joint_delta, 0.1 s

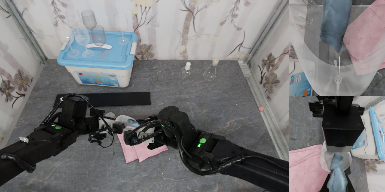R joints 50 81 45 4 -2 -55, 265 22 163, 52 68 -52, 73 -3 68, 21. L joints -21 78 37 -3 23 75, 308 121 109, 48 -60 -64, -78 3 -62, 6. Camera -6 -2 712, 58 2 -81, 2 -100 -1

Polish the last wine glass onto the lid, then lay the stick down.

R483502502492523678479 L503502501495503503494
